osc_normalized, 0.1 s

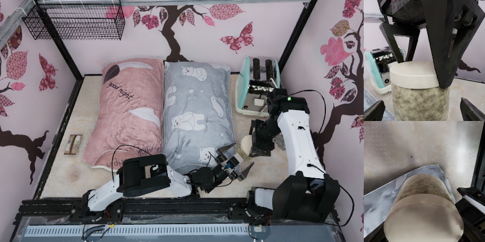R 190 -291 177, 5 22 -97, -98 18 -1, 81. L 168 -257 139, 59 -79 16, -77 -61 -18, 93. Camera -175 -39 869, 57 1 -82, -1 -100 -2

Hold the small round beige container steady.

[0.000, 0.000, 0.000, 0.000, 0.000, 0.000, 0.12, 0.023, -0.033, 0.010, -0.006, -0.003, 0.002, -1.00]
